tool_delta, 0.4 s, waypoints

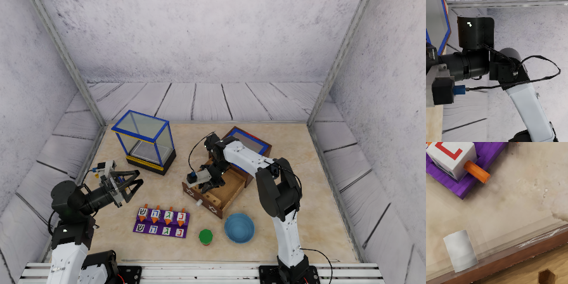R -44 795 433, -50 82 -28, -50 -1 87, 23. L -236 595 362, 81 2 59, 3 -100 0, 49. Camera 879, 0 76 65, 100 0 0

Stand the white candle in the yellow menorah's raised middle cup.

R495503507501500502501 L500500500500500500501
